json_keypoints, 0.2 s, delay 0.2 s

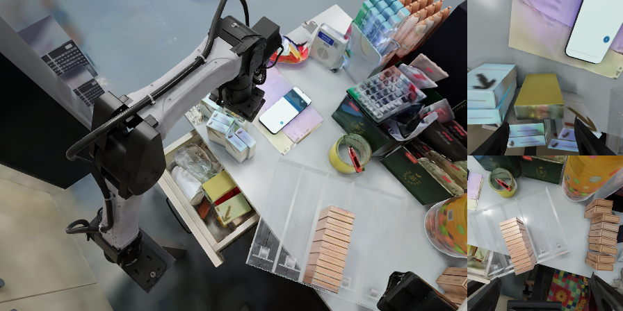R 273 -243 766, 48 2 -88, 1 -100 -2, 92. L 409 203 574, 1 0 -100, 14 -99 0, 65. Camera 150 -1 1218, 25 20 -95, 64 -77 0
{"right": {"points": [215.8, -246.1, 871.6, 272.2, -187.5, 767.2, 273.8, -299.3, 765.2]}, "left": {"points": [407.1, 203.1, 694.2, 414.5, 161.0, 574.2, 402.8, 245.6, 574.2]}}

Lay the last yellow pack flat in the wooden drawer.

{"right": {"points": [215.8, -246.1, 871.6, 272.2, -187.5, 767.2, 274.1, -299.3, 765.3]}, "left": {"points": [414.3, 207.2, 665.6, 421.0, 164.9, 545.9, 408.7, 248.3, 545.4]}}
